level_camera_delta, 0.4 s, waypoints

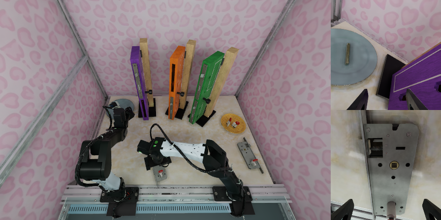R -46 827 257, -5 100 -1, 95 5 30, 93. L -256 718 576, -6 35 93, 81 -53 25, 48. Camera 883, 0 78 63, 100 0 0

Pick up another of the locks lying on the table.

R500539500500500500501 L500500500500500500501
